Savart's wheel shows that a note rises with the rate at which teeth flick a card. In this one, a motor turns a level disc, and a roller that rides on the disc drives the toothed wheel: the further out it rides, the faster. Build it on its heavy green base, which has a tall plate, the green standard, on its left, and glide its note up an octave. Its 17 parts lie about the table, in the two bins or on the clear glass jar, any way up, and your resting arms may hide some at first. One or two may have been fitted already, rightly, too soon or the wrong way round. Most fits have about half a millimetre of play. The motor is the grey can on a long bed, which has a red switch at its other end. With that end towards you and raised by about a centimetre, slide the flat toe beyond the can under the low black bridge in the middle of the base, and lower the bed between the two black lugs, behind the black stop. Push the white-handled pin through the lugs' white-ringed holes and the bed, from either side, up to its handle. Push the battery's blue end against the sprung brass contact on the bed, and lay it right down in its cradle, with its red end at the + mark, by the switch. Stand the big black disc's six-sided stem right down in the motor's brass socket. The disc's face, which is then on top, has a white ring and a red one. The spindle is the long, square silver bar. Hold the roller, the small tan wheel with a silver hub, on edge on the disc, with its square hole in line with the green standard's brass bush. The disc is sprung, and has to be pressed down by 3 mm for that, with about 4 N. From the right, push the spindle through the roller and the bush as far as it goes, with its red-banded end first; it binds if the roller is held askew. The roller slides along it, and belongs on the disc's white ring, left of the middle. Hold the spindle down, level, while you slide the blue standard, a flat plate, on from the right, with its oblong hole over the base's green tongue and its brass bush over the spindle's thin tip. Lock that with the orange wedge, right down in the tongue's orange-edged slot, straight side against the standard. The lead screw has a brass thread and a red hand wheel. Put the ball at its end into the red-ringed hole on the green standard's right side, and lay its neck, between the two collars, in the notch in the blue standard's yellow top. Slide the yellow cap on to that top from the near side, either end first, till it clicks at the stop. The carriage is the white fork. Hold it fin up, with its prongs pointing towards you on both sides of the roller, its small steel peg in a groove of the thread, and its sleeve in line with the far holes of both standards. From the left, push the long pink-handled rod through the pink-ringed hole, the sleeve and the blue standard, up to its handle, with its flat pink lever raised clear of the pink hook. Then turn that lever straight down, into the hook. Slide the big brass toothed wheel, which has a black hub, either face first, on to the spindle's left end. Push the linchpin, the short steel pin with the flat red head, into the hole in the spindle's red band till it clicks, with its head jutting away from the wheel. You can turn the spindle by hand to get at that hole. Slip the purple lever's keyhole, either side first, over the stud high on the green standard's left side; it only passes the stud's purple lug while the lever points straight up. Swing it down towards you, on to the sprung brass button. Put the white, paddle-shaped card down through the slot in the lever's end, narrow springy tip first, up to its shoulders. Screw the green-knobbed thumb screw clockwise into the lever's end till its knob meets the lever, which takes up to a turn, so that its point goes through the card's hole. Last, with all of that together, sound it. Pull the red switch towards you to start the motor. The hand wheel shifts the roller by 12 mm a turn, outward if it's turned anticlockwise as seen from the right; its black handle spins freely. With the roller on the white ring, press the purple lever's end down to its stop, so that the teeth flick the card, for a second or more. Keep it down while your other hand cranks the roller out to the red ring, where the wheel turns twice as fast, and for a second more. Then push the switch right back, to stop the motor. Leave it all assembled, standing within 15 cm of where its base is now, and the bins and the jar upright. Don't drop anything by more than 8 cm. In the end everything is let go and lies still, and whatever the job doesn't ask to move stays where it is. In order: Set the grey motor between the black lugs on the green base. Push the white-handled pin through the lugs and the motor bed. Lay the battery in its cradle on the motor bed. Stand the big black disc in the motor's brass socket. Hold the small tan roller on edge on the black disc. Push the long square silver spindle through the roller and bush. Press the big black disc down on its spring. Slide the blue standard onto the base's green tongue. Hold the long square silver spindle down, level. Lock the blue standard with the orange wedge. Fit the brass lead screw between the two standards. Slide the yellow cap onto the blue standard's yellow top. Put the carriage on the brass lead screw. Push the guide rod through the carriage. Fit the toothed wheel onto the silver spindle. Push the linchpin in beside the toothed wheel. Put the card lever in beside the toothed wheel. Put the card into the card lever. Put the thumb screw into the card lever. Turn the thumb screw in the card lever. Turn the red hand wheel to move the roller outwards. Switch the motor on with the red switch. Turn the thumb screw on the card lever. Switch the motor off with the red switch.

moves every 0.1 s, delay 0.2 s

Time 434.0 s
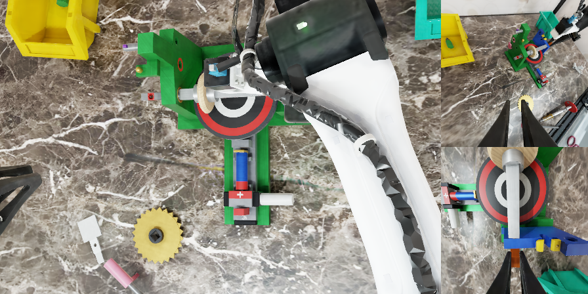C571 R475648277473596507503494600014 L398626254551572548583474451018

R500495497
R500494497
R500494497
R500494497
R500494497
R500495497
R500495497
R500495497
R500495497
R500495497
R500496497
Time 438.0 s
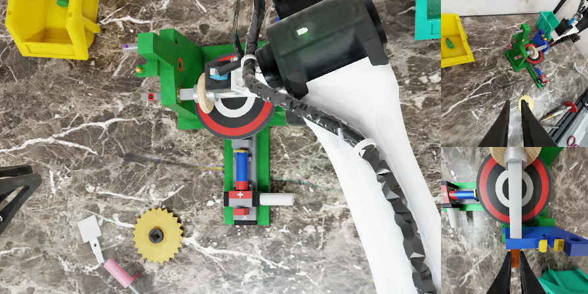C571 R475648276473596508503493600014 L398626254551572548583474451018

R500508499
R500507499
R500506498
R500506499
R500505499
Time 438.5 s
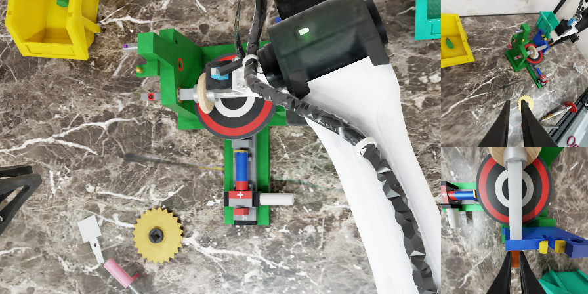C571 R475648277472596508503493600014 L398626254551572548583474451018

R500505499
R500504499
R500505499
R500504499
R500504499
R500504499
R500503499
R500502498
R501500498
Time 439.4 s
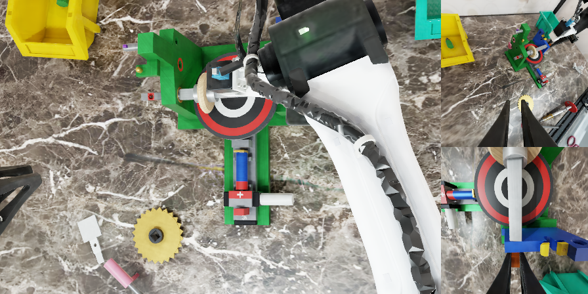C571 R475650277473596507503493600014 L398626254551572548583474451018

R501499498
R501499498
R501499498
R501499498
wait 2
R501500498
R501500498
R500502499499499500490
R500505500
R500508501
R499511501498499501490
R499513501
R499514502
R499514501
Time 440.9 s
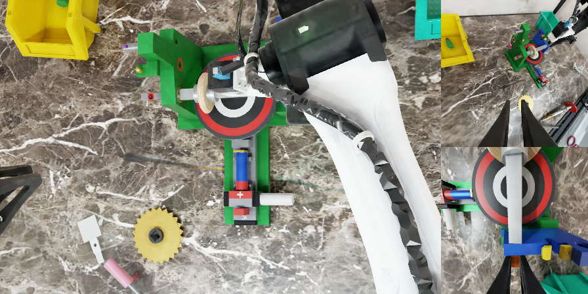C571 R475651277473596506503494600014 L398626254551572548583474451018

R499515501
R499512501
R499510501
R499509501
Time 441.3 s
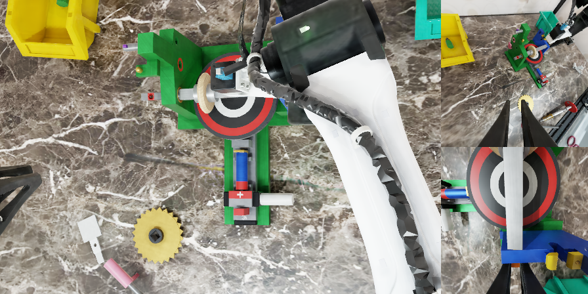C571 R475653277473596506503494600014 L398626254551572548583474451018

R499508501
R499508501
R499507501
R499507501
R499507501
R499507501
R499507501
R499507501
R499507501
R499507501
R499507501
R499507501
R499507501
R499507501
R499507501
R499507501
R500503500
R500499500500500500490
R500499500500500500522
R500499500500500500522
R501500501500500500519
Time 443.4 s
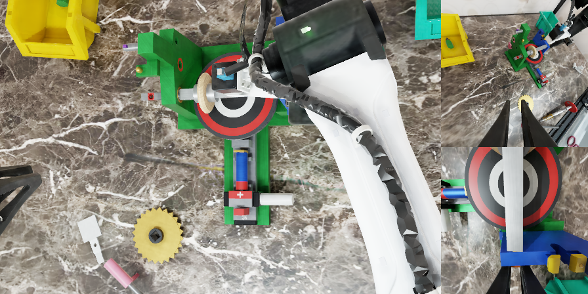C571 R475653277472596506503495600016 L398626254551572548583474451018

R500499510505500500500
R500499510505500500500
R500499510505500500500
R500499510505500500500
R500499510505500500500
R500499510505500500500
R500498509505500500500
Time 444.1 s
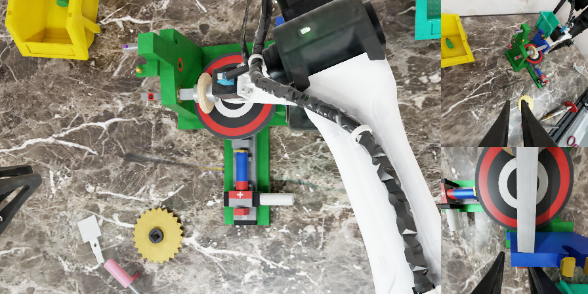C571 R475654274472596502503499600035 L398626254551572548583474451018

R500497509504500500500
R500497509504500500500
R500496509504500500500
R500495509504501500500
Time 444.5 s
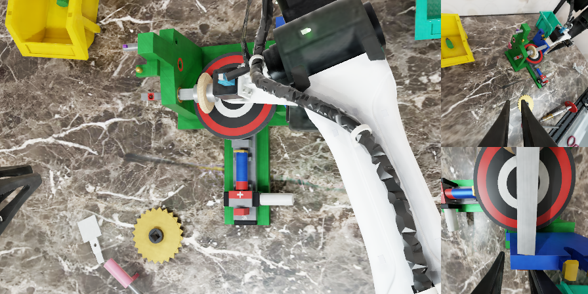C571 R475654274472596502503499600035 L398626254551572548583474451018

R500494508504501500500
R500494508504501500500
R499494507504500500500
R499495506503500501500
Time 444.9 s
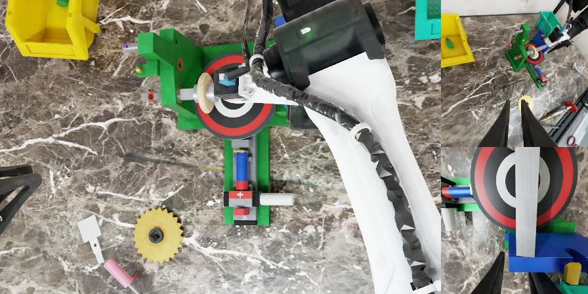C571 R475655275473596503503498600035 L398626254551572548583474451018

R499496504
R500497501
R500498500
hold
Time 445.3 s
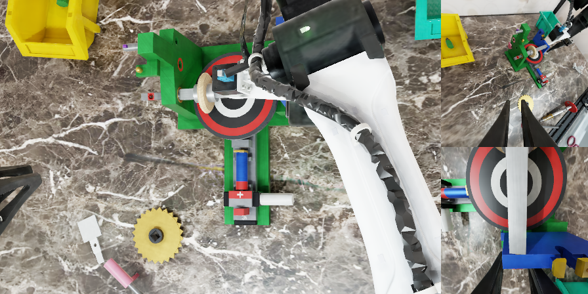C571 R475654276473596505503496600035 L398626254551572548583474451018

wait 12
R504487499
R508474499
R514466492
R519462487
R516470475504502495500
R509479467506503490500
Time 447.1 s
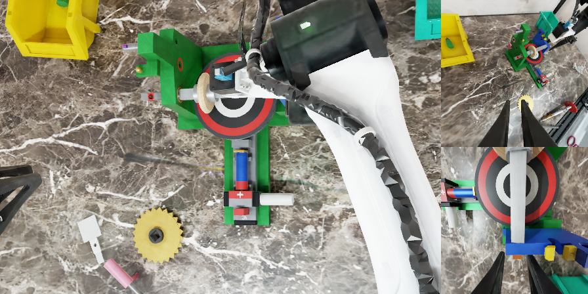C571 R477648276472596506502495600035 L398626254551572548583474451018

R497492462505506489500
R484500465504507492500
R482506472503509494500
R483508475502511497500
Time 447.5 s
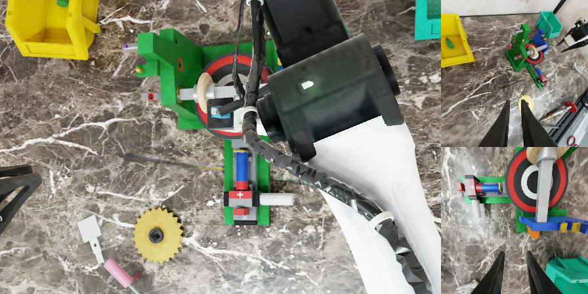C571 R478642264478597508502492600035 L398626254551572548583474451018

R482508475501512498500
R483505476501511499500
R481504474501510501500
R481505472501510502500
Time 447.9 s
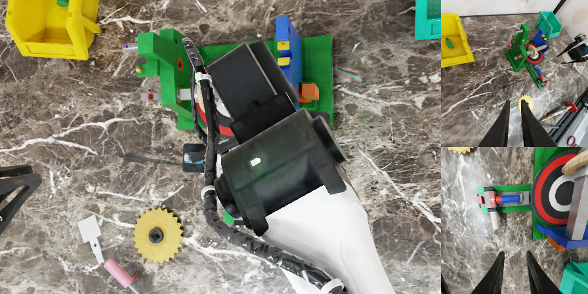C571 R471645253482598508507494600035 L398626254551572548583474451018

R482505474501510502500
R480505472500509502500
R479505472500509503500
R482506473499508503500
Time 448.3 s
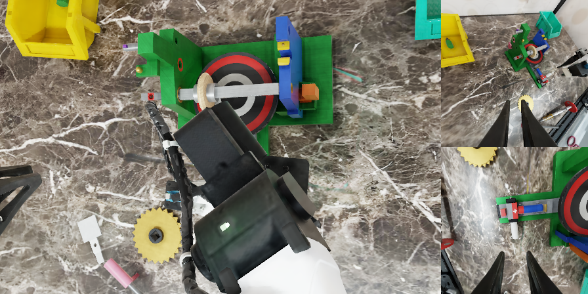C571 R464648241481598506513496599035 L398626254551572548583474451018

R482506470499507504500
R481505469498507505500
R482505469498506506500
R481504467498506507500
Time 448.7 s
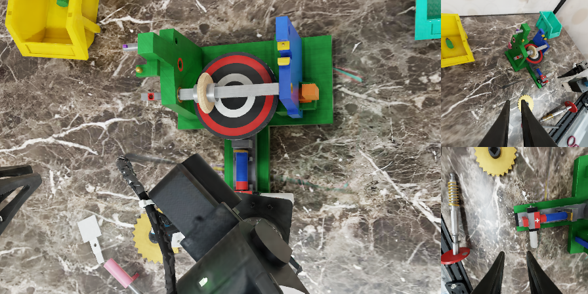C571 R459651230480598505516498599035 L398626254551572548583474451018

R481505466497506507500
R481504468497506507500
R481504467497505508500
R482504469497506509500
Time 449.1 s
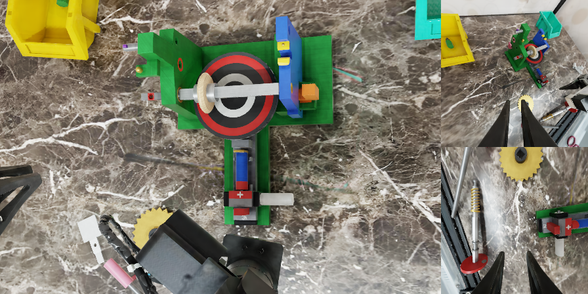C571 R455653219477597503518502598035 L398626254551572548583474451018

R484503471498505509500
R485501479498505508500
R486500484499506508500
R487501487499507508500
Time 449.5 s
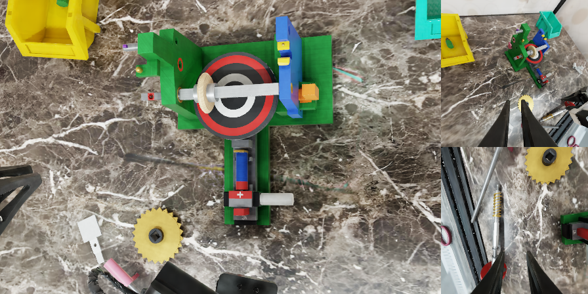C571 R452655208472596500519506598035 L398626254551572548583474451018

R489502488500507507500
R489500491500507507500
R489499493500506506500
R489499495501506506500
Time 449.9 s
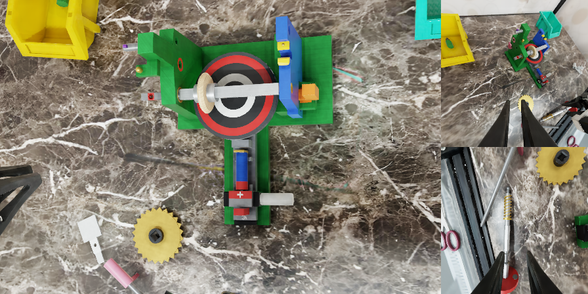C571 R450656203467594500522508597035 L398626254551572548583474451018

R490500495501505506500
R491500495501505505500
R492499497501505505500
R492498500502504504500
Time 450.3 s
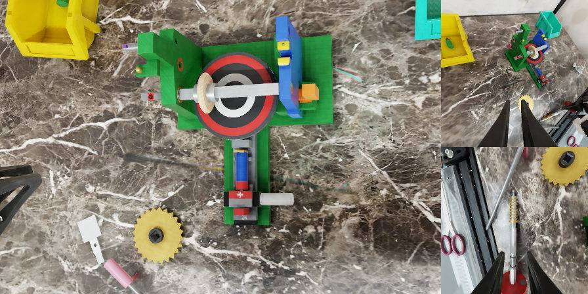C571 R449657200463593500525510596035 L398626254551572548583474451018

R494498502502503503500
R494498503502503503500
R495498504502503502500
R495498503502502502500
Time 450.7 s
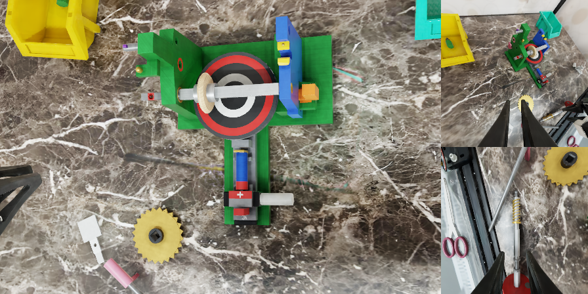C571 R448657199462592501527510596035 L398626254551572548583474451018

R495498503502502502500
R496498503502502502500
R497499503
R499499502
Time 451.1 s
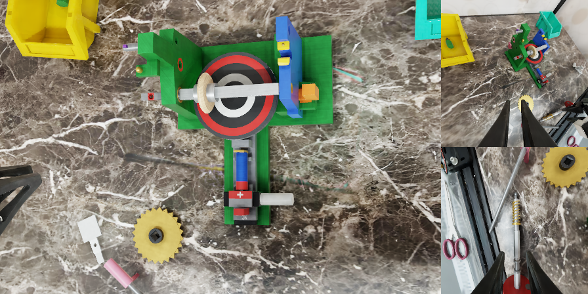C571 R447657199460592502528510596035 L398626254551572548583474451018

hold
hold
hold
hold
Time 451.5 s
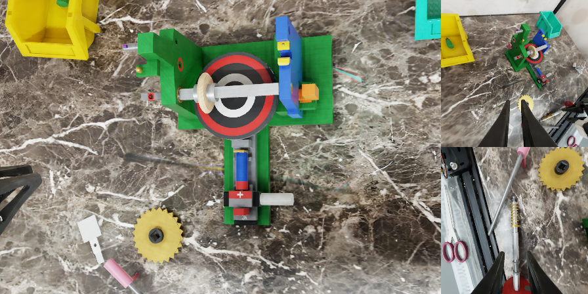C571 R447656200460591503529509595035 L398626254551572548583474451018

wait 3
R499504499505498499500
R497507498511497498500
R495512499510497498500
R493513503507499499500
R492514507504501500500
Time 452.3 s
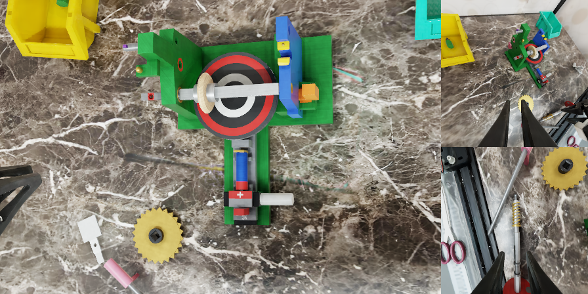C571 R447658198461592506526505596035 L398626254551572548583474451018

R493517506
R494518504
R496513503
R495511502
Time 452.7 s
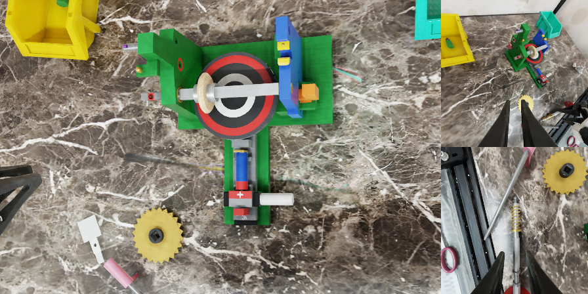C571 R445661199460591510526500597035 L398626254551572548583474451018

R495512502
R496515501
R497516501
R498513501
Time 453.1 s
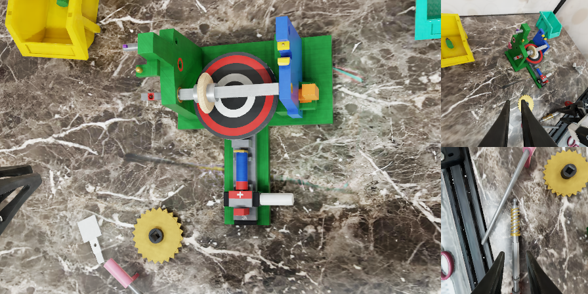C571 R443663199460591511526500597035 L398626254551572548583474451018

R498509501
R499508501
R500508501
R500508501
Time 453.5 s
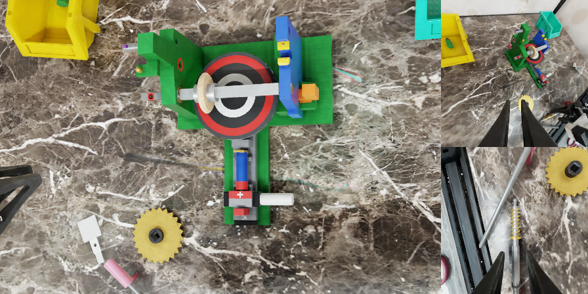C571 R443664199460591511526500597035 L398626254551572548583474451018

R500508501
R501507500
R500504501
hold
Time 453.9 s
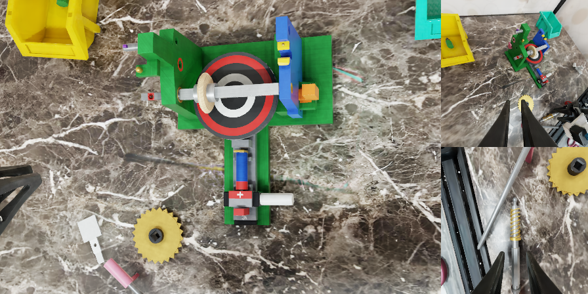C571 R443665199461591511526500597035 L398626254551572548583474451018

R499500500500500500464
R500500500500500500464
R500499500500500500485
R500500500500500500489
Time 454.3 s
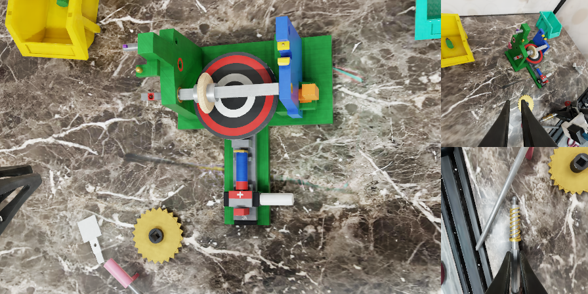C571 R443666200461592511526500597014 L398626254551572548583474451018

R500499500500500500489
R500499500500500500489
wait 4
R502490503
R504479506
R506470509
R506461510
R501463524502496502490
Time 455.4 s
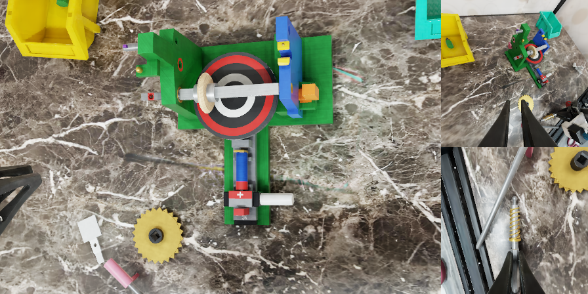C571 R444665200464593510526500596012 L398626254551572548583474451018

R497470534503493502490
R496480532503492501490
R496486532503492499490
R497488531503492499490
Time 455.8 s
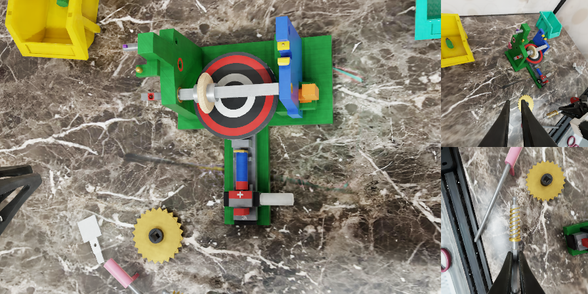C571 R444656208462592513527497596012 L398626254551572548583474451018

R496485534503493500490
R497481539504494501490
R498480540505494500490
R499482537504494500490
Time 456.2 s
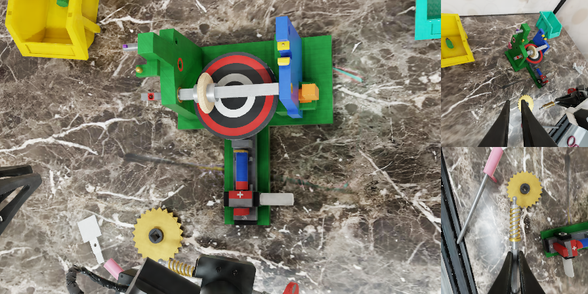C571 R444653219464592515523493597012 L398626254551572548583474451018

R502482537504494500490
R504482538503494500490
R505482537503494500490
R506481537503494500490
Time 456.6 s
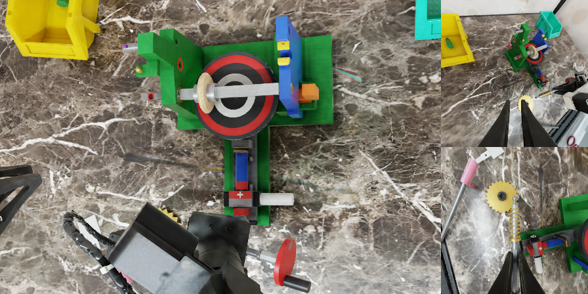C571 R445648232465592519521488597012 L398626254551572548583474451018

R509481536503494500490
R509481534502493500490
R511480534502493500490
R513479534502492500490
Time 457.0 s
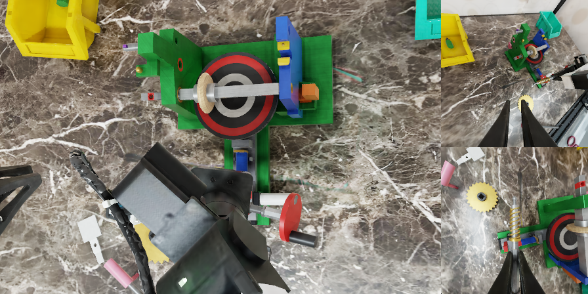C571 R447644245465591522519484597012 L398626254551572548583474451018

R513481531501492500490
R516480530501491500490
R517480530501491500490
R517481527501491501490
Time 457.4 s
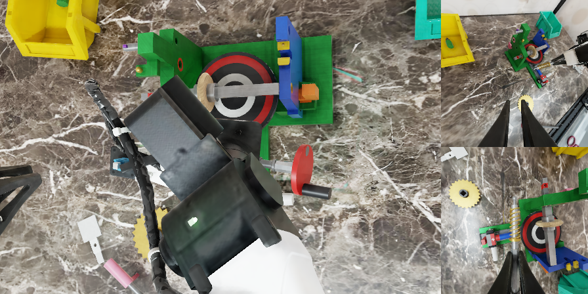C571 R452638257466591524516480597012 L398626254551572548583474451018

R517482529501490501490
R518483529502489500490
R516485528502489500490
R514492530503489498490
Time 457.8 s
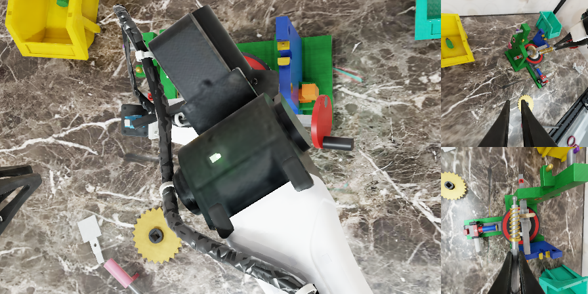C571 R458632269465590526510477597012 L398626254551572548583474451018

R511499532503490496490
R508504532503490496490
R502510524501493497490
R497512515500495498490
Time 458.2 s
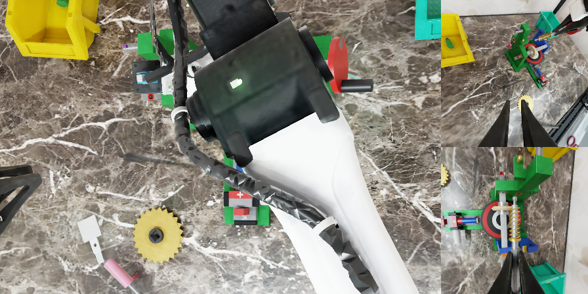C571 R462630280466590528503471596012 L398626254551572548583474451018

R492511511500497499490
R490509512
R493504510
R494507504
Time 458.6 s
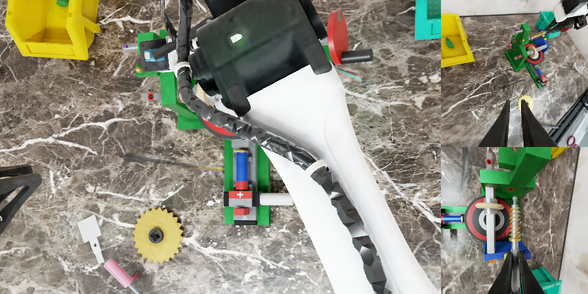C571 R462635287467591527499471596012 L398626254551572548583474451018

R494508499
R494509498
R495508497
R495504498
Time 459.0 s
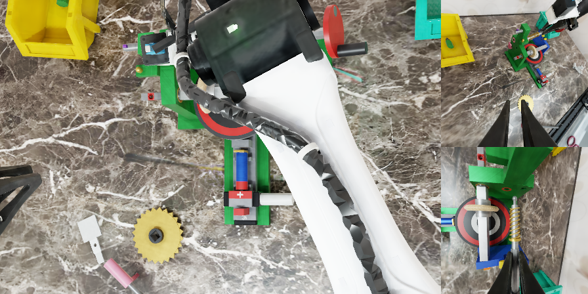C571 R461638288468591526498472596012 L398626254551572548583474451018

R496501499
R496497499503499502490
R496495498503499503490
R497495498502500502490
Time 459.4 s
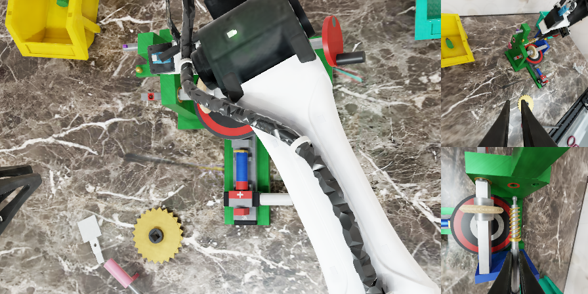C571 R460644287469592524497473596012 L398626254551572548583474451018

R498495498
R498495498
R499495498
R499495498
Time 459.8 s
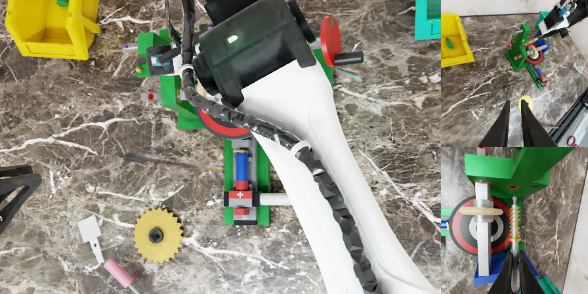C571 R459644287468591526497472596012 L398626254551572548583474451018

R499495497
R499495498
R499495498
R499495498
R500495498
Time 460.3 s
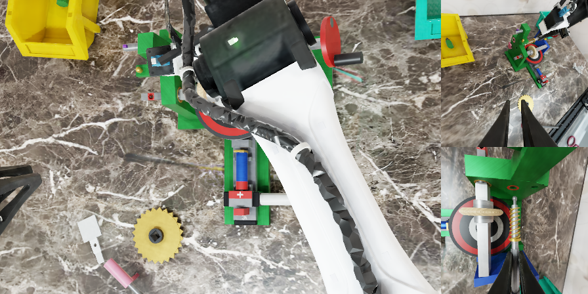C571 R459644287468591526497471596012 L398626254551572548583474451018

R500495498
R500495499
R500494499
R500494499
R499495500
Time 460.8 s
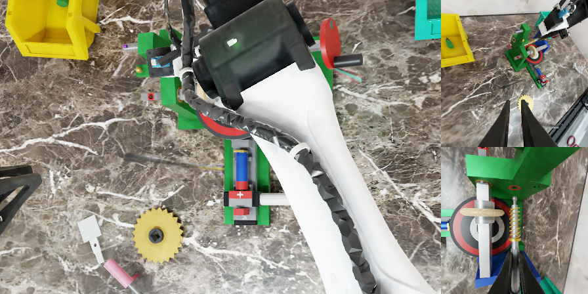C571 R459644287468591526498472596012 L398626254551572548583474451018

R499497500
hold
hold
hold
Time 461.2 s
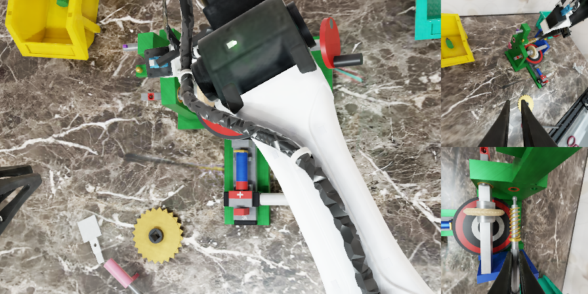C571 R459643287467591526498471596012 L398626254551572548583474451018

R497500500
R495500500501499501490
R494500499
R492501499
R494501500
R496501501
R498501502
R499501503
